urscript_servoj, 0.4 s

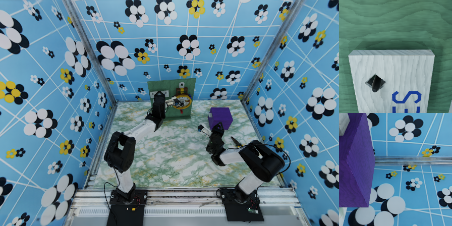R joints 34 95 25 69 62 -89, 363 -239 171, 88 -47 0, 0 -1 100, 28. L joints -26 103 75 23 -31 87, 525 139 284, 99 7 -10, -10 0 -100, 45. Camera -129 66 893, 64 1 -77, 0 -100 -2
servoj([0.5951, 1.6530, 0.4372, 1.2113, 1.0750, -1.5604]) # right
rq_move(178) # right
servoj([-0.4548, 1.7985, 1.3006, 0.4063, -0.5379, 1.5225]) # left
rq_move(131) # left

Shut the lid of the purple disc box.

rq_move(175) # right
servoj([-0.4396, 1.8337, 1.3375, 0.4026, -0.5166, 1.5257]) # left
rq_move(255) # left
